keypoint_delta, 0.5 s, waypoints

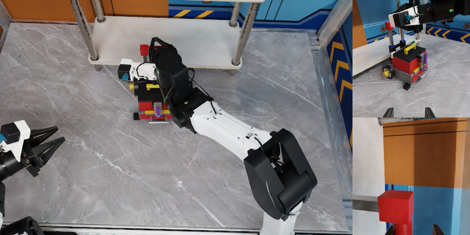R -39 662 527, -28 21 94, 0 -98 22, 37. L -269 685 279, 78 11 61, 61 1 -79, 31. Camera 890, 2 90 43, 100 -2 0

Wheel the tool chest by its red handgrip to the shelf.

R517489446502507498501498502 L500500499503501498496500504
